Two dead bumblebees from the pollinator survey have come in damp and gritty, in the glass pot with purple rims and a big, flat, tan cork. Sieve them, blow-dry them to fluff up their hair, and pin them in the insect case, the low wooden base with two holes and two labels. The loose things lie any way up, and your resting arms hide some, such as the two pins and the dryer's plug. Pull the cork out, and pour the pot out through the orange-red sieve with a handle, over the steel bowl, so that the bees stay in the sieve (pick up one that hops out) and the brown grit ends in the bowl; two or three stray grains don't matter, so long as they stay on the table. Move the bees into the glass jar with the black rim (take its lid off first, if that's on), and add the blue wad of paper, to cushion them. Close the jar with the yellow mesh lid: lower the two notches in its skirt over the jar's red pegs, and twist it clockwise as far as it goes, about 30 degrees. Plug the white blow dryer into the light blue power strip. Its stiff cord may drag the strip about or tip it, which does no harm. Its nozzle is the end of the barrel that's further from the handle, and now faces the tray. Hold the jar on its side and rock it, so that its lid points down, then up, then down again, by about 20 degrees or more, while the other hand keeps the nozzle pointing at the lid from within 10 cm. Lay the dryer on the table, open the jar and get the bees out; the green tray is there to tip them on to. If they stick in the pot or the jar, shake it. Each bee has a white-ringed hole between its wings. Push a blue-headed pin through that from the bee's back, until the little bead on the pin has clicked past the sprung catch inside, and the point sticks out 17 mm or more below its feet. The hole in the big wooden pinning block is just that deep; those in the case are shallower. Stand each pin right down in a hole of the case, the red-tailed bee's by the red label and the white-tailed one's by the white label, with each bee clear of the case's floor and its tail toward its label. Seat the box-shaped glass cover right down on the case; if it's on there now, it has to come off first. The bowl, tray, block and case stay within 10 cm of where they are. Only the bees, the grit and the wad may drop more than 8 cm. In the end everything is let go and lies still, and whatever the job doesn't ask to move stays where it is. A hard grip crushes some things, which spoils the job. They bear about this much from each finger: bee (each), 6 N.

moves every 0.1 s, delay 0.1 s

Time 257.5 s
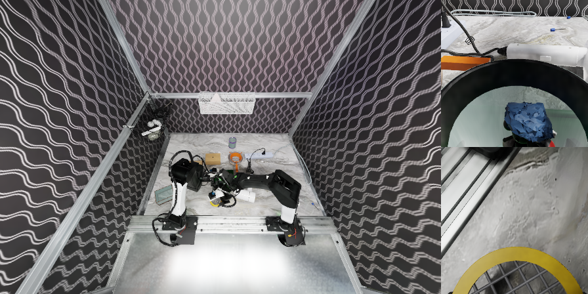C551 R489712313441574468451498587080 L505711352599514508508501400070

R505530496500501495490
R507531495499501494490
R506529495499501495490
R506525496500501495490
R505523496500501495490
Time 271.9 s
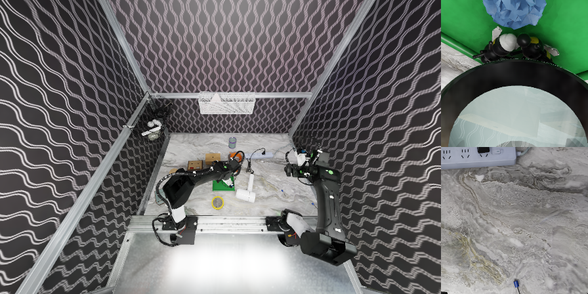C551 R603667343501582557600500498093 L496703359483583554423523441070

L516485498487494469490
L514480502491491468490
L513478505493489468490
L513477506495487467490
L513479506496487467490
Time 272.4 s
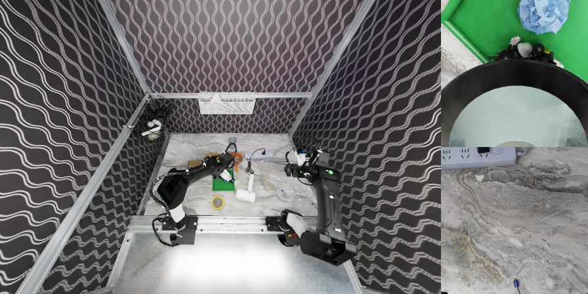C551 R603667343501582557600500498093 L496701360500591542438533429070

L512480506496486467490
L511480506496487467490
L511479509497487467490
L512478510498487466490
L512476511498488466490
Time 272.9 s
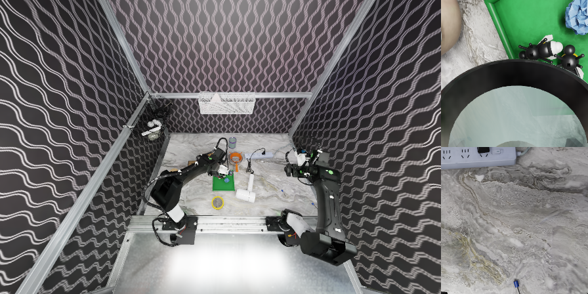C551 R603667343501582557600500498093 L494699363516590540465543417070

L512474512499489465490
L512472515499489464490
L511471516500490464490
L511470518501491464490
L511469519502492464490
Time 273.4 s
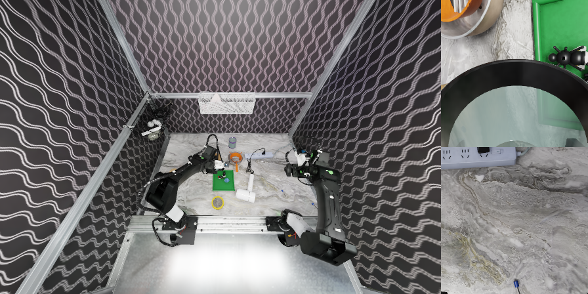C551 R603667343501582557600500498093 L490698369534584542500544410070

L509467522502493463490
L508465524503494462490
L506463528504495462490
L504464529505496462490
L502466533505498463490
